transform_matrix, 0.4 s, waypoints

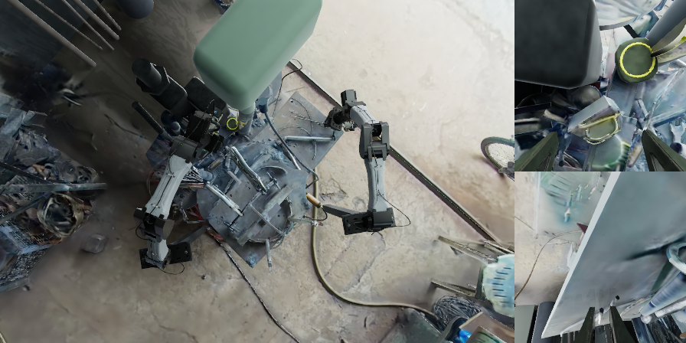R 470 -385 565, -1 43 -91, -90 39 20, 16. L 440 148 947, 32 -20 -93, -64 -76 -6, 82. Camera 212 0 2073, 5 0 -100, -16 -99 -1
right matrix: -0.434 -0.901 -0.013 0.470 -0.818 0.388 0.425 -0.385 -0.378 0.195 -0.905 0.565; gripper: 0.016
left matrix: 0.696 -0.642 0.323 0.440 -0.615 -0.764 -0.195 0.148 0.372 -0.063 -0.926 0.947; gripper: 0.082

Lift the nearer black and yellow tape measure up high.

right matrix: -0.435 -0.900 -0.016 0.469 -0.818 0.387 0.425 -0.385 -0.377 0.198 -0.905 0.565; gripper: 0.017
left matrix: 0.835 -0.449 0.319 0.452 -0.445 -0.891 -0.090 0.150 0.325 -0.067 -0.943 0.903; gripper: 0.083
